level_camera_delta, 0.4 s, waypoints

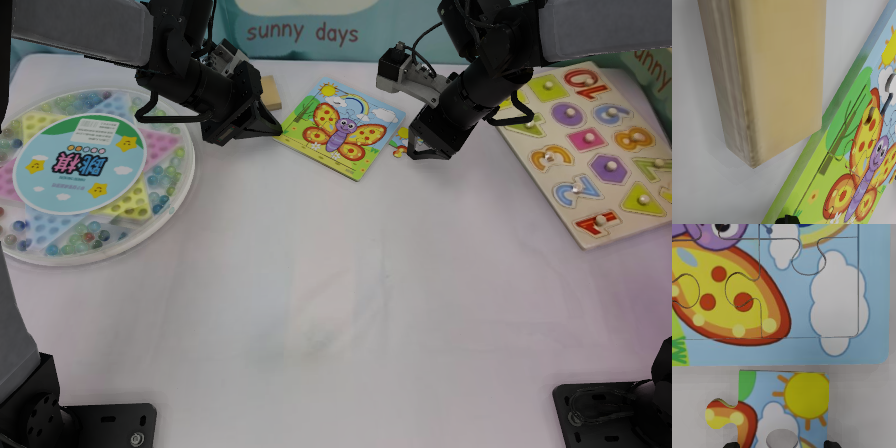R 137 519 442, -32 93 20, 54 0 84, 39. L -74 516 461, 66 73 17, 71 -68 17, 0. Camera 533, 3 86 51, 100 -3 0

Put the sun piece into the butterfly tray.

R495465505500500499497 L496504498498498502500
